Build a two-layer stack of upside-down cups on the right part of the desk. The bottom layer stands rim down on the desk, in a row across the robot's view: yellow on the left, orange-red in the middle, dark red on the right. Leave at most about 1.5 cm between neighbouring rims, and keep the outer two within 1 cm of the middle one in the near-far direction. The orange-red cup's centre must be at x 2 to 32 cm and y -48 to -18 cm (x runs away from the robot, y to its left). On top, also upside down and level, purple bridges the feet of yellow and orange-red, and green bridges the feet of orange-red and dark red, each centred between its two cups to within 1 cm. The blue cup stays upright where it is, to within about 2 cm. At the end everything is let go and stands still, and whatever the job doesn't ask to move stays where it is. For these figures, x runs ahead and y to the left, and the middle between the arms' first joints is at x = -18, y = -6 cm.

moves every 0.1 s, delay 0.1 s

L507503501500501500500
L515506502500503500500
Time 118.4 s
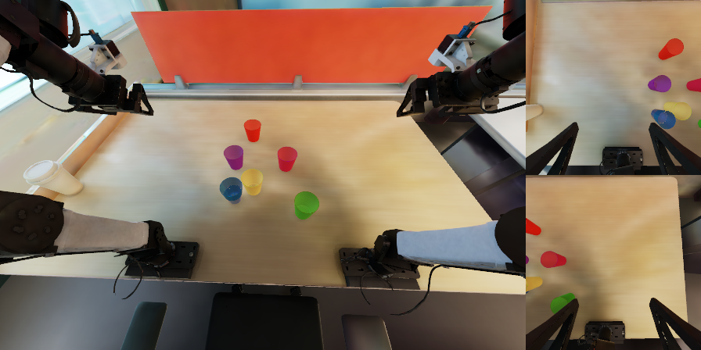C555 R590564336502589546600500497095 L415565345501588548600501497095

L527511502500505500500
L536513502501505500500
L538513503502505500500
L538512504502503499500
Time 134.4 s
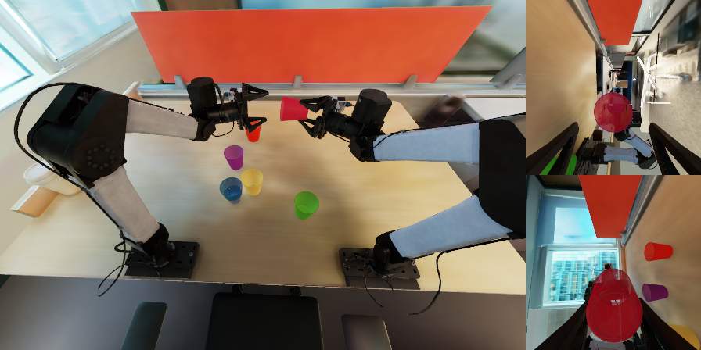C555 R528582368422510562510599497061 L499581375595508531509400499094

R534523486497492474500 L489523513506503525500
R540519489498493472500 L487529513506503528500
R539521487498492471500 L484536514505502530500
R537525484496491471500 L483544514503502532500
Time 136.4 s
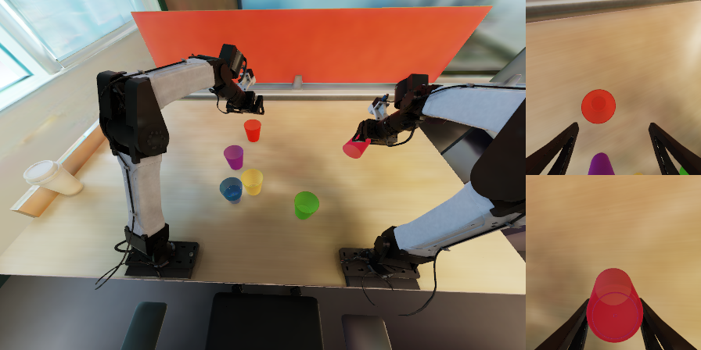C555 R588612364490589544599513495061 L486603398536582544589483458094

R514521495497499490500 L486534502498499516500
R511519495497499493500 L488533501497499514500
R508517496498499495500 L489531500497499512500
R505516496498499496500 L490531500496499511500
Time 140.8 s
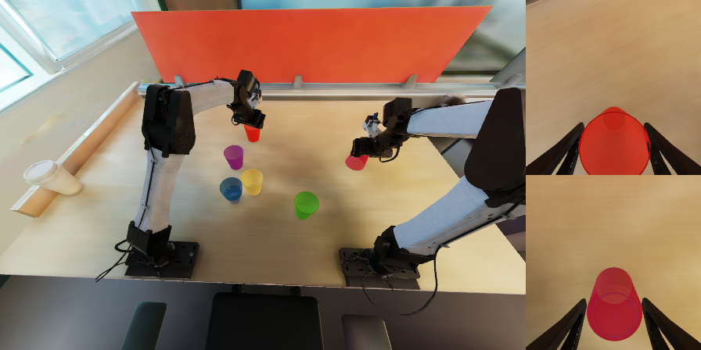C555 R593627361502591541600500496074 L486625406521588544591500458077

L500503499500500500490
L500503499499500500495
L500503499499500500495
R500490500500500501508 L499497498498500499495
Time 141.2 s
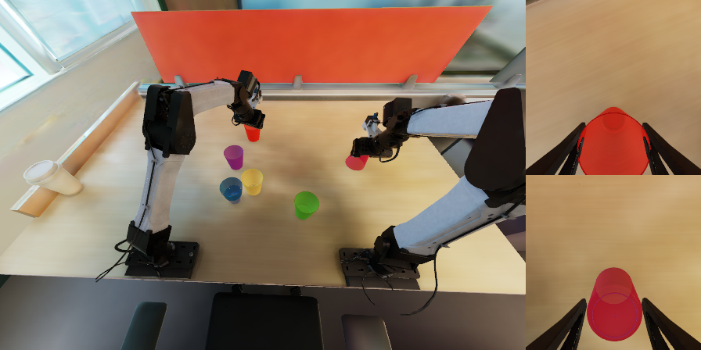C555 R593628361502591541600500496074 L486625407521587544591500458074

R499481501501500503508 L499491498498500497505
R498462501501501508505 L500477497496499491500
R496442503503501512500 L501465495494498486500
R487438503504501518500 L505454491493498479500
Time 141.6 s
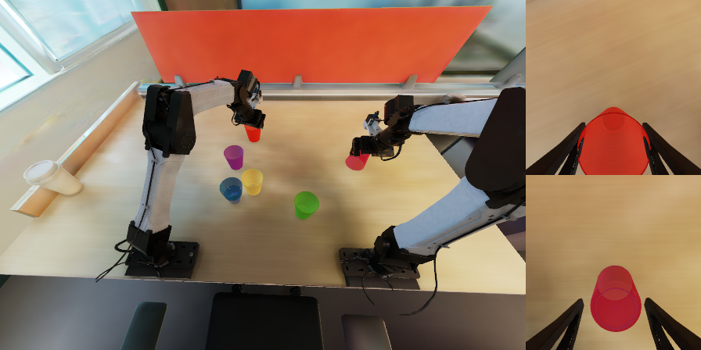C555 R592621362499591541600503496082 L488623405525588541591494458074

R477445498503502523500 L504448487492497475500
R463463492501502528500 L506449480492496473500
R456474491499503532500 L510445475493496471500
R453476493500503534500 L513445472494497469500
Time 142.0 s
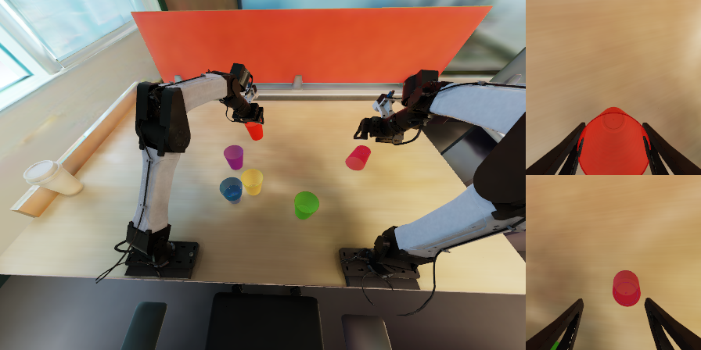C555 R586608363482587545597522496082 L488617401541585533589470466074

R451472497502503534500 L515446476495497468500
R451469498503504534500 L515448478495497468500
R448469498504503534500 L514448480496497468500
R448471499504503535500 L514447480496497467500
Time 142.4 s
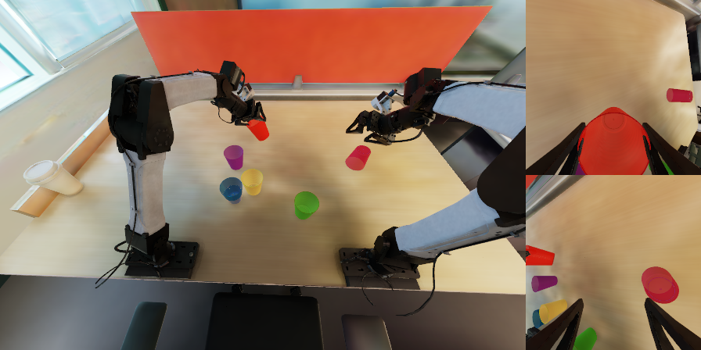C555 R574602362460578548587549493082 L492610393560575528580445475074

R449470501504503535500 L515445479497497467500
R451468503505503535500 L515443480497497467500
R451465504505502534500 L514442480498497467500
R452463504506502534500 L514441481498497467500
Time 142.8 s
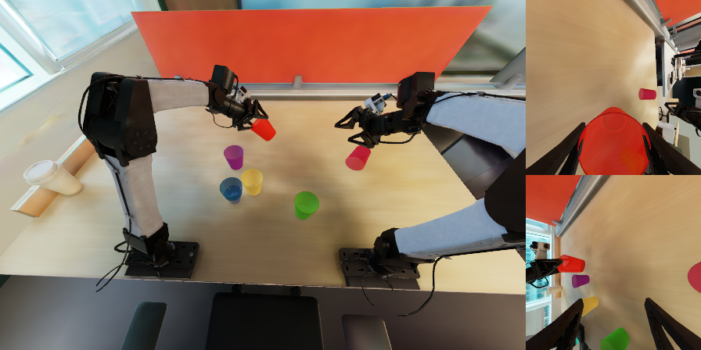C555 R561597361441562552568572491082 L496604386577559526563424486074

R453461505507502534500 L513441480498497467500
R455461505507502534500 L513440480498497467500
R456459506507502534500 L512440480499497467500
R457456507508502534500 L513439480499497467500
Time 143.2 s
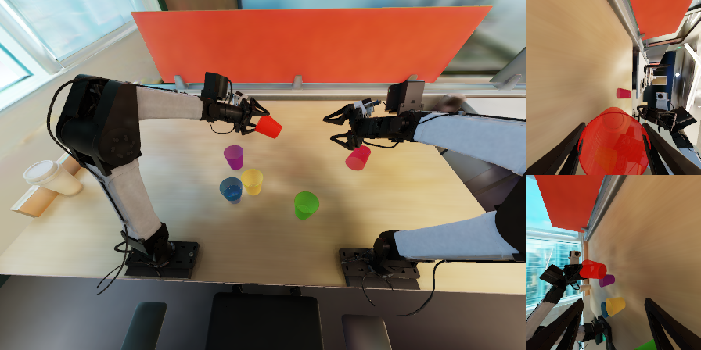C555 R549593360429544555548587490082 L498599380587542527544410497074

R460455506508502532500 L515439479501498468500
R471457506508502525500 L513444483503500474500
R476460507509502521500 L511447487505500479500
R480466508508502517500 L508451490506500482500
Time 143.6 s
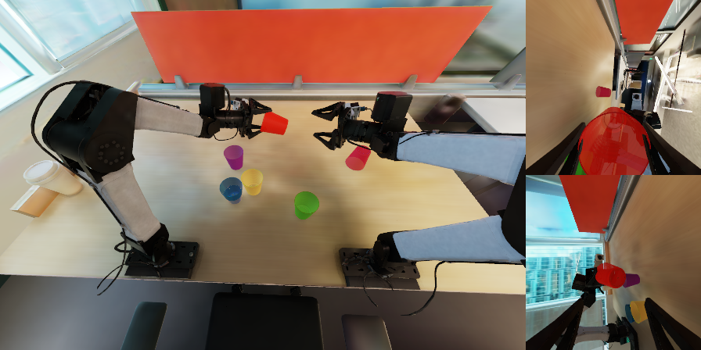C555 R537587361421523557523597492082 L502593375593522529521403507074

R481475506506502515500 L507457489506500485500
R484482507504502513500 L506463489505500488500
R488486506503503511500 L504466491506499490500
R493488506502503508500 L501469494506499492500
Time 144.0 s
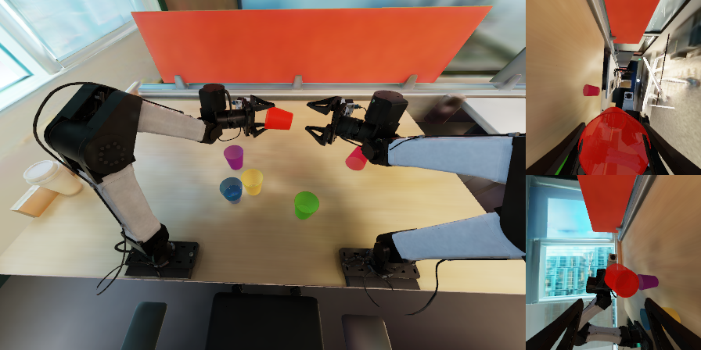C555 R530581361419510558509600497082 L506588373595511529509401508074

R494489505502502507500 L500472495506498493500
R494491506502502506500 L501474495506499494500
R492494505501501505500 L502476494506499494500
R491496504501501505500 L503477494506499494500
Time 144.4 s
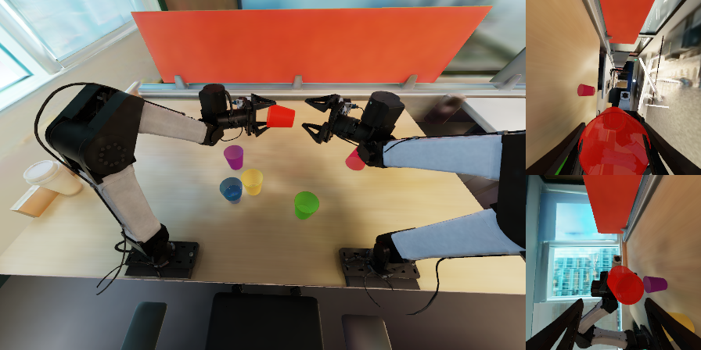C555 R528579362420505559505600498082 L507586372595508530506400508074

R492496504501501505500 L502479495506499495500
R495496504501501504500 L500481496505499496500
R498496503501501503500 L498483497505499497500
R499496503 L498484497505499498500
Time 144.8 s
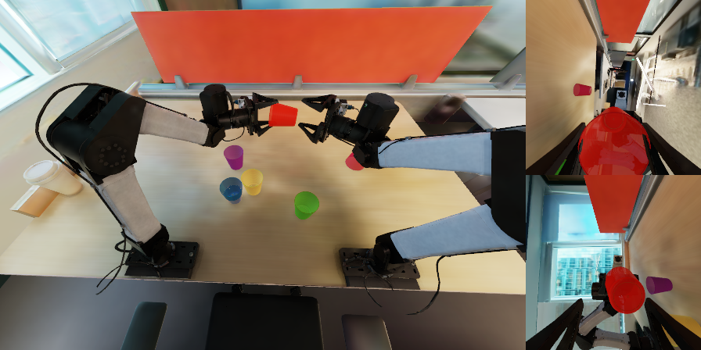C555 R527579363420503559502600498082 L508584372595505530503400508074

R499497502 L498485497505499498500
R499498502 L498485497505499498500
R499499502 L498485497505499498500
R499499502 L498485497505500498500
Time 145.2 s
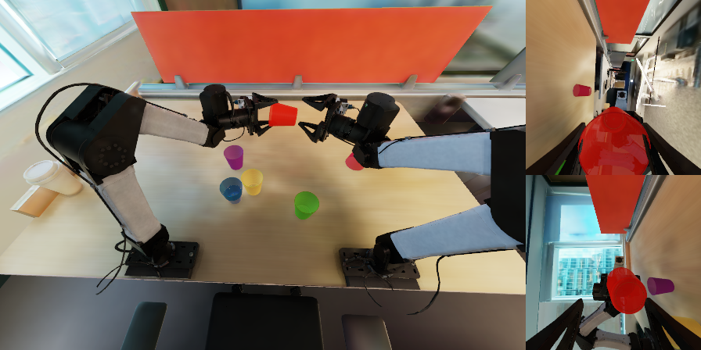C555 R527578363420502560501600499082 L508584372595505531503400507074

L499487498504500498500
L499493499
hold
L500502500
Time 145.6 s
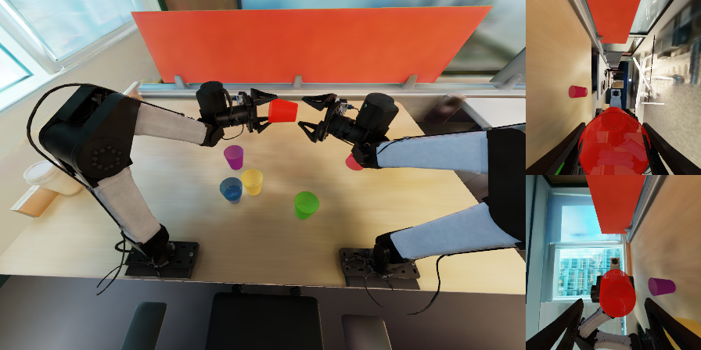C555 R526578363420501560500600499082 L508580371595502531501400503074

L500503500
L500503500
L500503500
L500502500
hold
R492502501
R485505502500498499500
R478504504
R477499507
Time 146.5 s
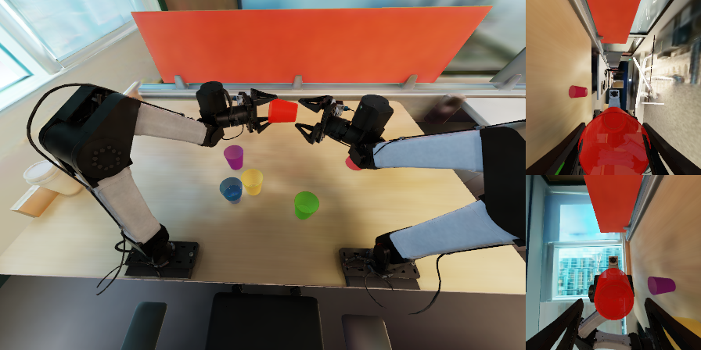C555 R523581363419503558501600497082 L508580371595502531501400503074

R482492508503501500500
R488490507504502501500
R495492506503503500495
R498493505503502500495
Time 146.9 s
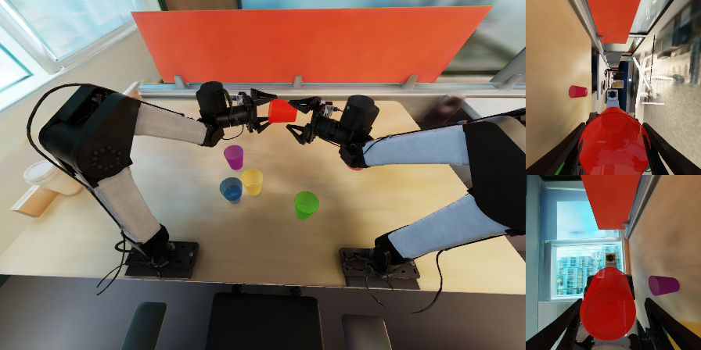C555 R517582364418503558501600496081 L508580371595502531501400503074

R500492505503502500490
R500493504503501500490
R500493504502501500490
R500495503502500500490
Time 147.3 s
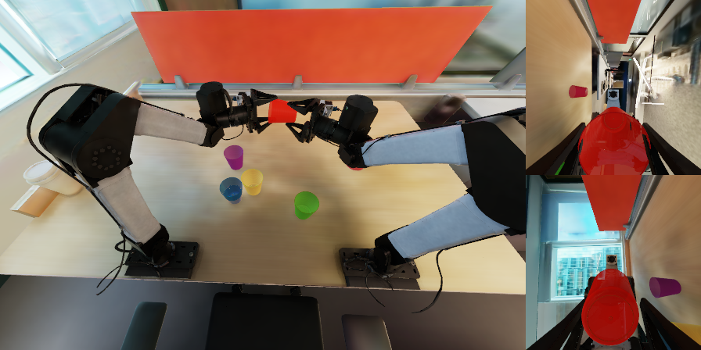C555 R517581364419502559501600497067 L508580371595502531501400503074

R500496503502500500490
R500499501501500500490
R500499501501500500490
R500499500501500500495
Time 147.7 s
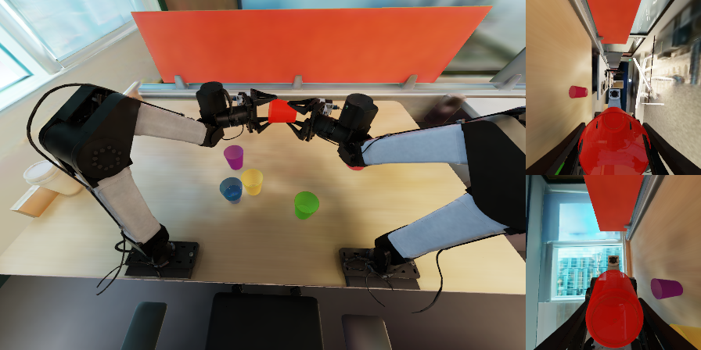C555 R516580365419502559501600498061 L507580371595502532501400503074

R500499500501500500495
R500499500501500500495 L500500500500500500514
R500499500501500500505 L500500500500500500512
L500500500500500500508
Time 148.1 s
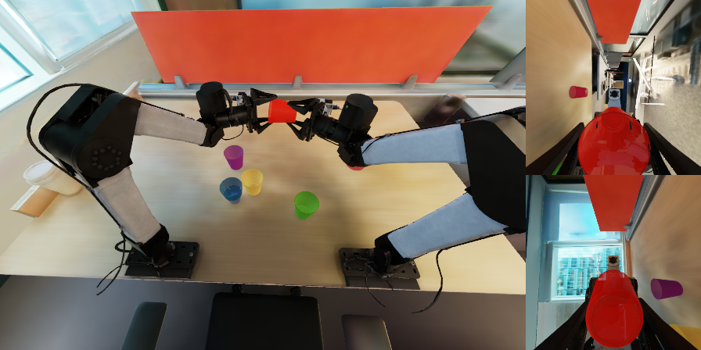C555 R516580365419502559501600498061 L507580371595502532501400503082

R500497500
R500497500
R500498500
R505498499 L494501501500500501508
R510499498500500499500 L487501502500501501508
R519503497499499495500 L478504499503502505505
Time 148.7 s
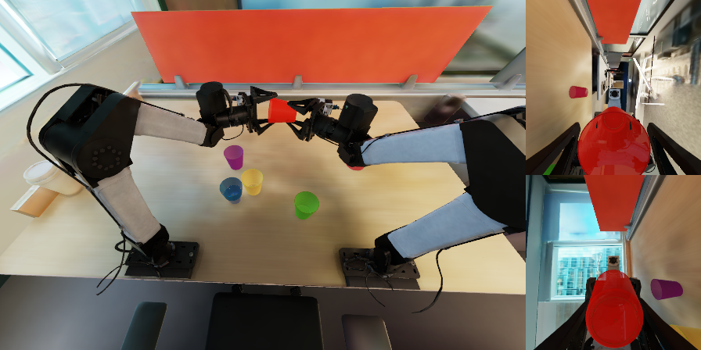C555 R516580365419502559501600499061 L507580371595502531501400503091

R527506495499499492500 L472506495506504508500
R532511493497498485500 L475509485510507513500
R531516490496496481500 L482509477513510517500
R528523489494495476500 L488513471515512520500
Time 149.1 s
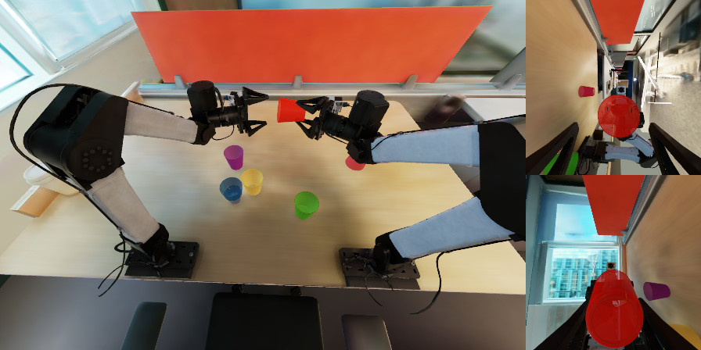C555 R526581366421510561512599499061 L499582370595510529511401497094

R527527489493494474500 L490518469515513522500
R527531488492494473500 L490521470515513523500
R527533487491494472500 L489521470516513524500
R528533485491494472500 L489517471517514523500
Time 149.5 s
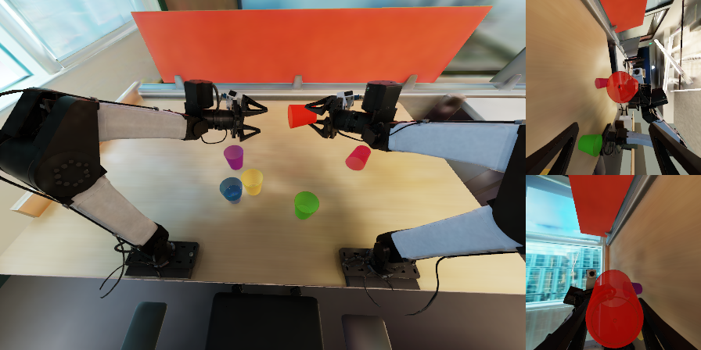C555 R535586367426531559537593498061 L497588362594527521531407481094

R529532484491494472500 L488515472517513523500
R531533485491496471500 L488515473517513523500
R532535486490496471500 L488517472517513524500
R533538487489497471500 L488516472517513524500
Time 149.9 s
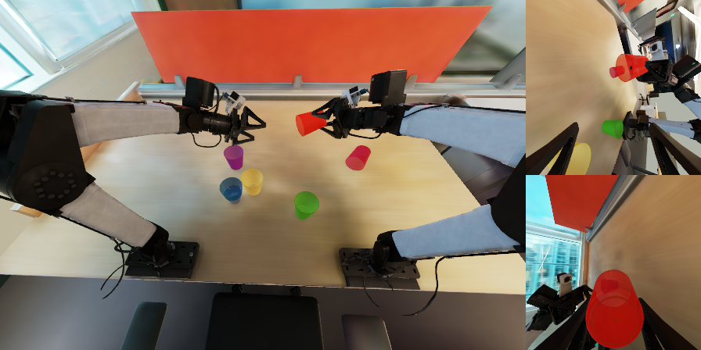C555 R542590367433548556558582498061 L494592355589542515545418465094

R534540487489498471500 L487516472517512524500
R535539486489498471500 L486515473518512523500
R536536486489498471500 L486514475518512523500
R537532488490498471500 L485515475517511524500
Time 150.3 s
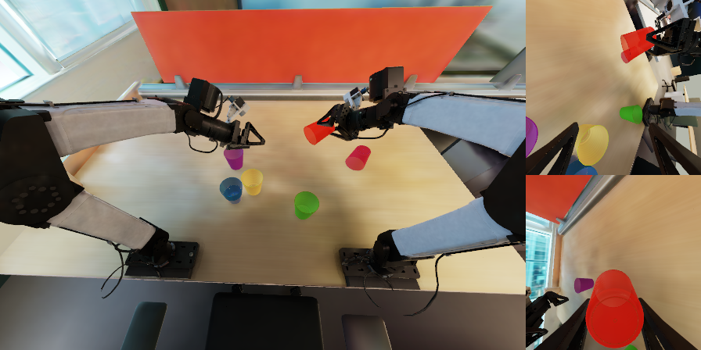C555 R550598366448567553578562497061 L492597347580559513556436447094

R537531488490499471500 L484518475516511524500
R537531487490499471500 L483520474516510525500
R538530488490499471500 L481522474515510525500
R536531488491499472500 L481523475515510525500
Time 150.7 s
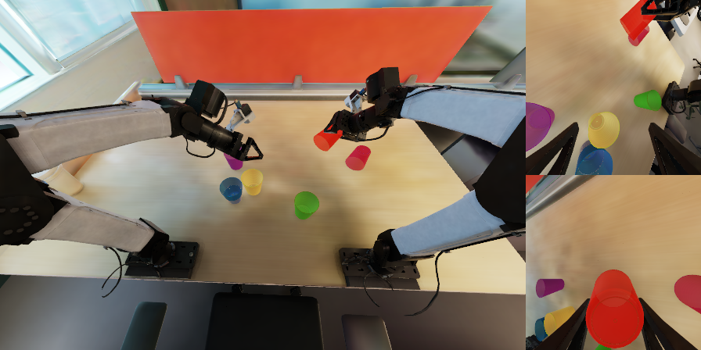C555 R561606366471582549594535496061 L489601338566574516560463429094

R532530488491499475500 L481521479514509523500
R525525488492500480500 L483517485511506519500
R520526487492500484500 L484517489509504516500
R515526487492500487500 L486516492507503514500
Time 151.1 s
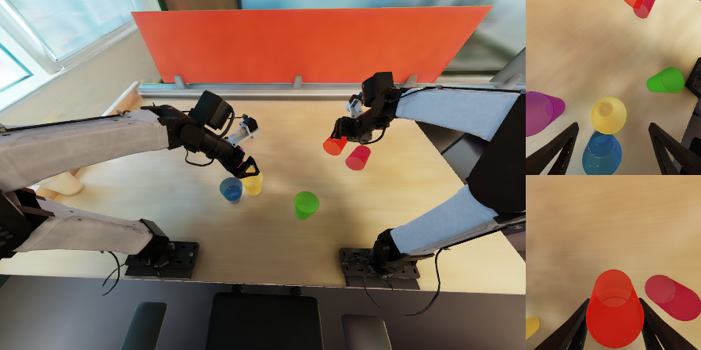C555 R569611367489588547599514496061 L486606332553582521558483420094

R510527486492500490500 L488516491506503512500
R508526486493500492500 L490513493505503510500
R506522487494500494500 L492509494504502508500
R504519488494500495500 L493508497504502506500
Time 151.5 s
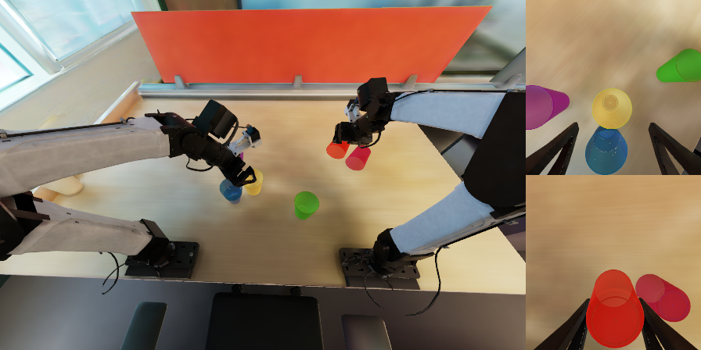C555 R571616366497589545600505497061 L484610330545586523556493418094

R502519489494501496500 L494509497503502505500
R501520488494501496500 L495510497503501505500
R502521487494501497500 L497509498503501504500
R502519486494501498500 L498505499502501502500
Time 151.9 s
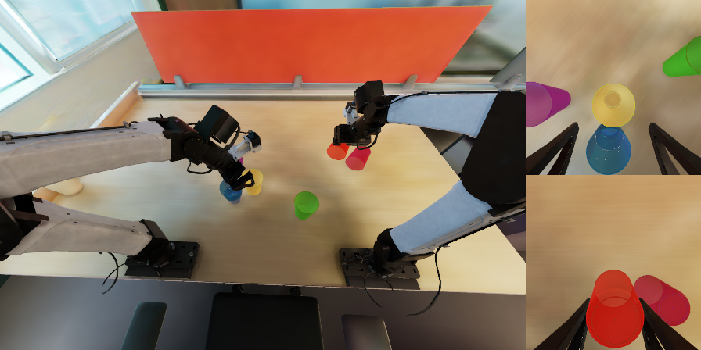C555 R571618367500589545600502497061 L483613329542587525555497416094

R502516487494501499500 L498503500
R501513487494501499500 L498501500
R501513487494501499500 L498501500
R501513487494501499500 L497502499
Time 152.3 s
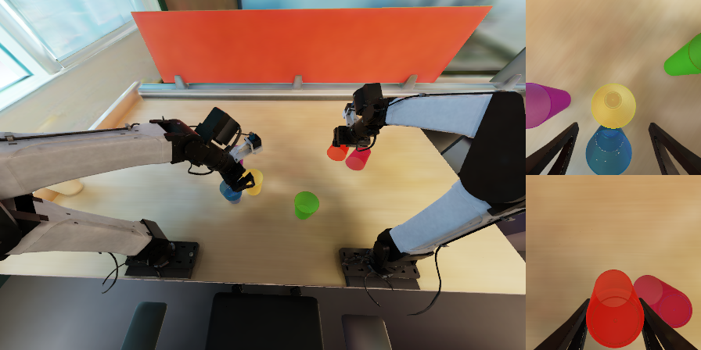C555 R572618367501589545600501497061 L483613329542587525554498416094

R501513487494501500500 L497502499
R500512488494501500500 L498501499
R500508490496501500500 L498500500
R500504493497501500500
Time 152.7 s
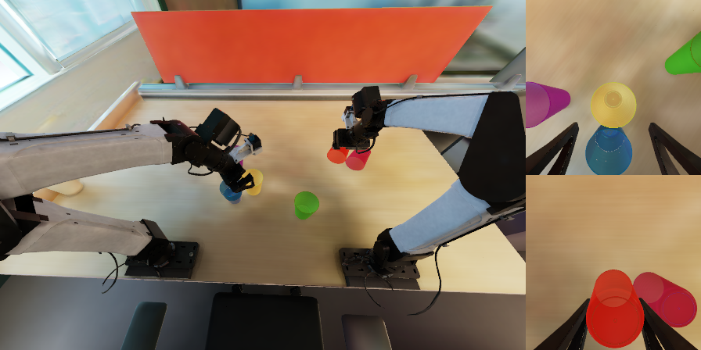C555 R572621365501590543600500497061 L483614329541588525554499416094

R500502495
hold
hold
hold
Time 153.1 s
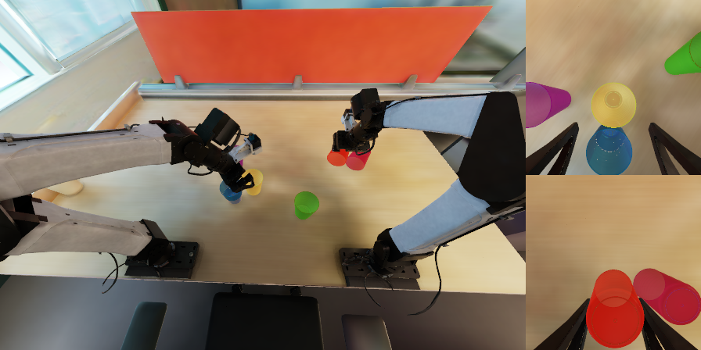C555 R572622363502592540600500497061 L483613329541587526554499416094

hold
R500498501
hold
hold
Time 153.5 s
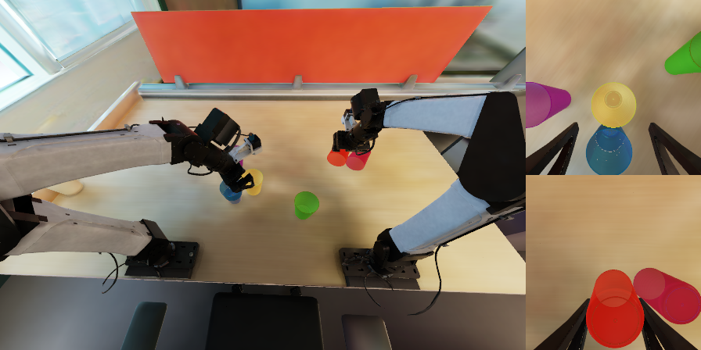C555 R572622363502592540600500496061 L483613329541587525554499416094

R500498501
R500498501
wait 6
R500504501 L509510506
R500509500501500499500 L518520512
R500514500 L522529516
R500517500 L523532515
R500514502 L520522513502499498500
R500512504 L517514511503499497500
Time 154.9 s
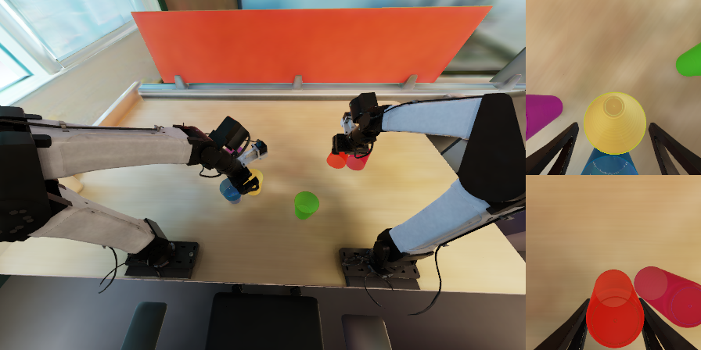C555 R572625362502591541600499496061 L487624332539589523553499415094

R499511503 L513507509503499497500
R499511502 L509504507502498498500
R499510501499500500514 L507503504501498498495
R500509501499500500513 L506503503500498499495
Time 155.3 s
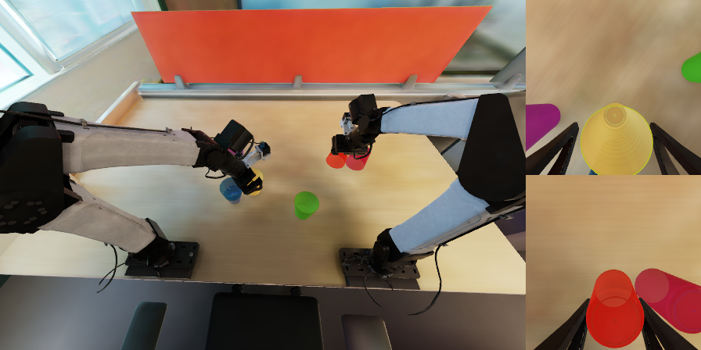C555 R572625363502591542600499496065 L489625334540588526553500415093

R500509500499500500509 L505504502500499499490
R500509500 L504504502499499499490
R500508499 L504503501499499499490
R500505499 L503501501500499499490
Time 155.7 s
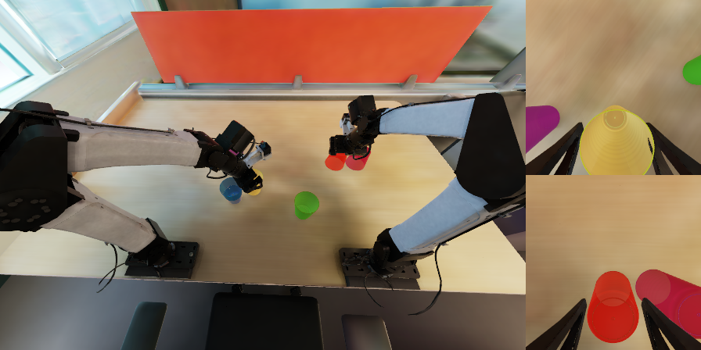C555 R572627363502591541600499496074 L490626334540588526554500416079

L502500500500500500490
L501499500500500500490
L500500500500500500490
L500499501500500500495
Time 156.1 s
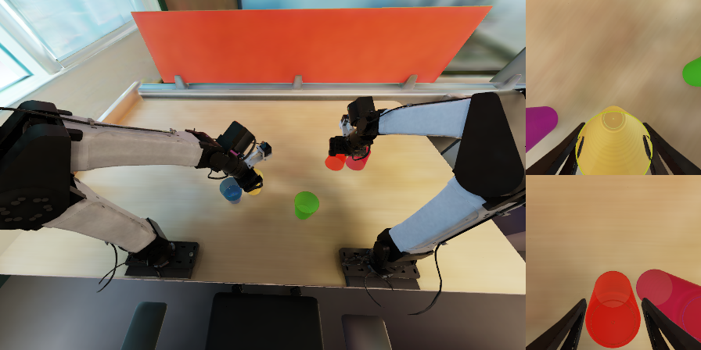C555 R572627363502591541600499496074 L490626334541588526554499416074

L500500501500500500495
R500492500500500502508 L500489500498499497495
R500484499500500503508 L500479500496497495505
R499465499501500508505 L502462503492495489500
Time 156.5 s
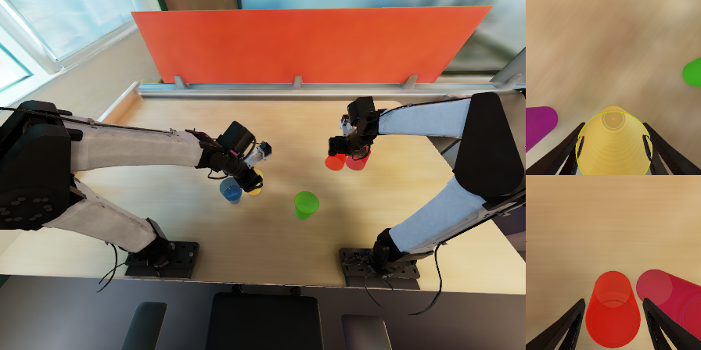C555 R572627363502591541600499496079 L490626334541588525554499416074

R497445501502501513500 L504447506489493482500
R491435504505501519500 L507446512487491478500
R485437501505502523500 L509455513485491476500
R477454495503501527500 L510466512483492476500
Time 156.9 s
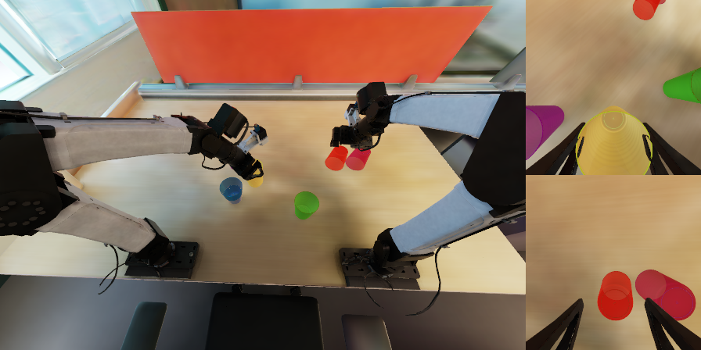C555 R570613365492589545599512495082 L491613339553582522561481423074

R471466491501501530500 L511472512482492476500
R468470493502501531500 L513473515482492476500
R467466496504502532500 L516470517484492474500
R467465497505502533500 L517466520485492473500
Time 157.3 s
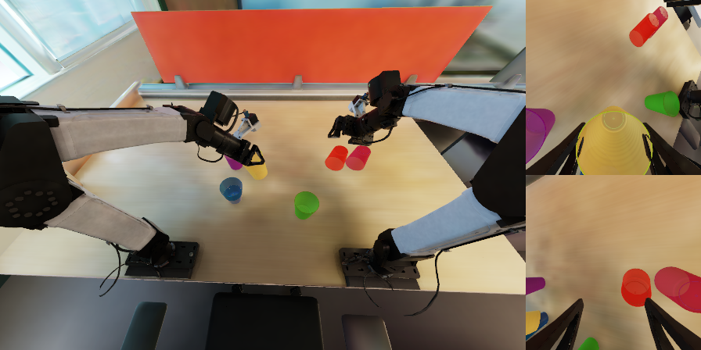C555 R564608363473585544594533493082 L492609343565575516564458435074

R468465498506502533500 L516464521486492473500
R468464499507502533500 L516463523486492473500
R468463500508502533500 L516463524487492473500
R468460501508502533500 L515462524487492472500
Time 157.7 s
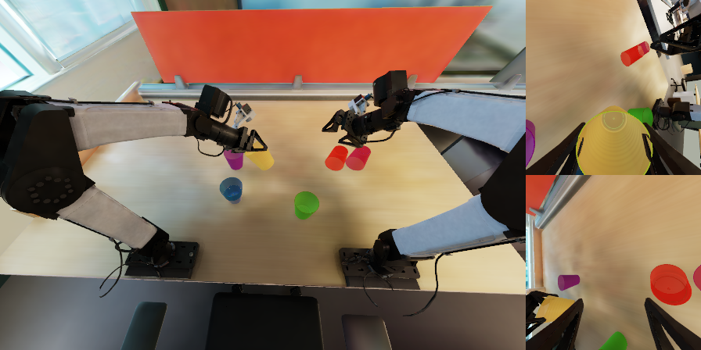C555 R555602362452574547580559490082 L495603350578561514559436451074

R468458502509502533500 L515461524487492472500
R468456503510501533500 L513460525487492472500
R468455503510501533500 L512462524487492473500
R467453503510500533500 L511464524487492473500
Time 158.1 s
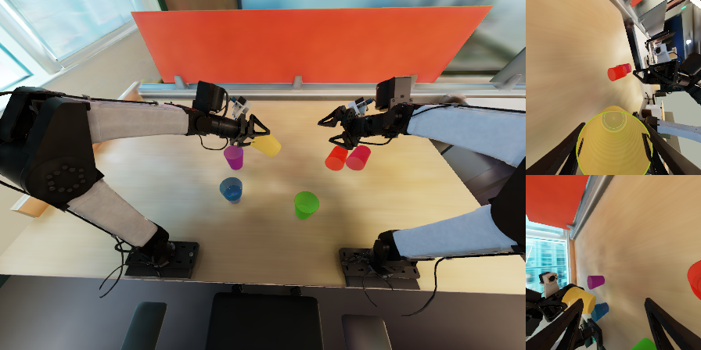C555 R547597362435554553556582487082 L499595358590541517544415471074

R466451502511500533500 L510466523487492474500
R468450502512501533500 L508467522486492474500
R469448502513501532500 L507466523487491474500
R472449503513501528500 L507468520489492476500
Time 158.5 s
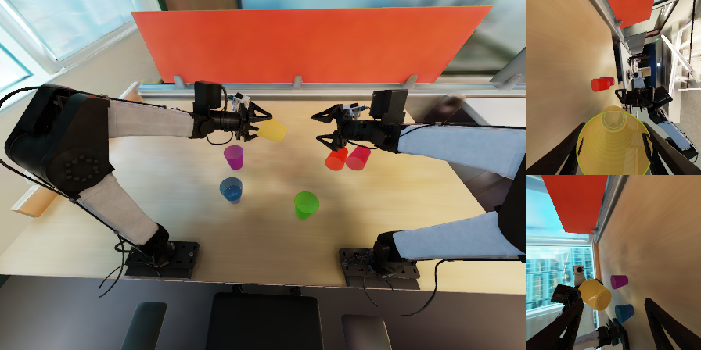C555 R538592362424532557530595487082 L502589366595523523526404489074

R476451504513500524500 L507471516492494480500
R481458504512500519500 L506475512494495484500
R486468505509501515500 L504479510496495487500
R491476504507501510500 L503483507498496490500
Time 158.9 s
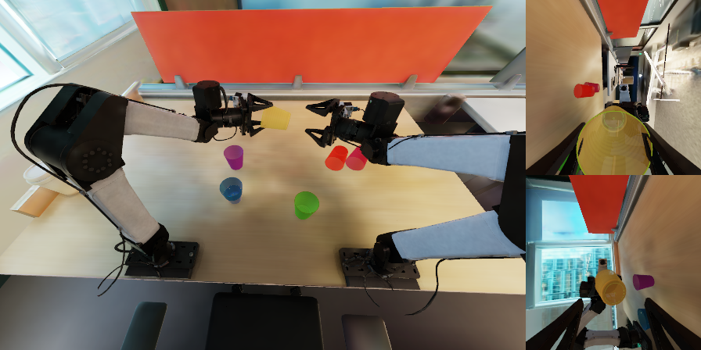C555 R530584362420512558510599493082 L503584370596510528511401501074

R493480503507502508500 L506487504500497493500
R494483503506502506500 L507491501500498494500
R493487503505501505500 L509493500500498495500
R493488503505501504500 L509494501500498495500
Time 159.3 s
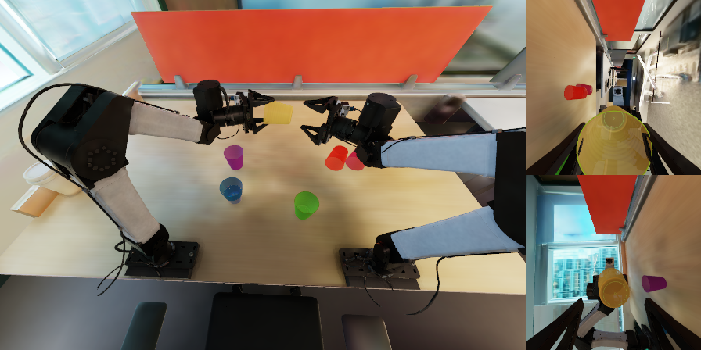C555 R528581362420506559504600494082 L506581371596506529505400504074

R495489503505501504500 L507495501501497496500
R497488502505501503500 L504495502501498497500
R499489501505501502500 L501495502502498498500
R500490501505501501500 L499496502502499498500
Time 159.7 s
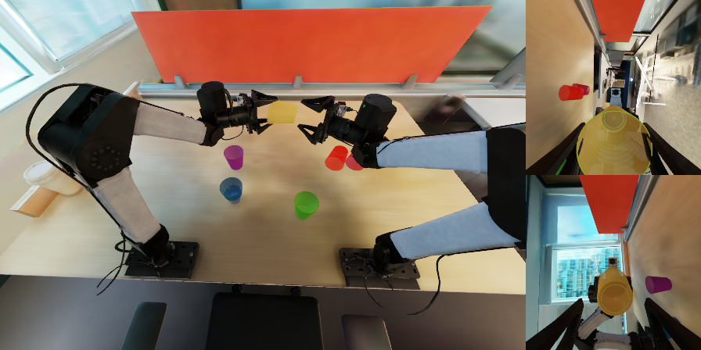C555 R526580363420504560501600495082 L508581371595504530502400506074

R500491500504500501500 L499496501503499499500
R500492500504500500500 L499497501503499499500
R500493500503500500500 L499497501
R500495500 L500498500
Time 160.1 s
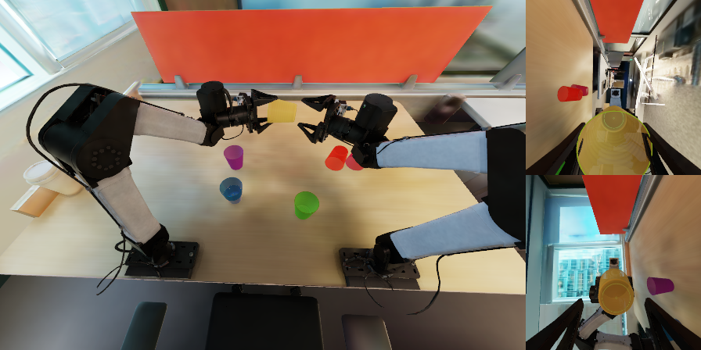C555 R526580363420503560501600496082 L508580371595503531501400504074

R500495500 L500500500
R500496500
R500497500
R500497500
